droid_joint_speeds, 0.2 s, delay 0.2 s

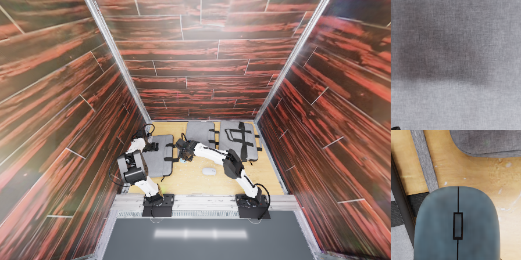R joints 60 132 116 -53 0 69, 268 154 94, 17 30 -94, -13 -94 -32, 57. L joints 21 97 66 -41 5 15, 345 424 89, 30 3 -95, 9 -100 0, 89. Camera -118 52 907, 63 1 -78, 1 -100 -1

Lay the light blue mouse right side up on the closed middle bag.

[-0.41, -0.02, -0.01, 0.06, 0.16, -0.84, 0.68, 0.00, 0.00, 0.00, 0.00, 0.00, 0.00, 0.06]
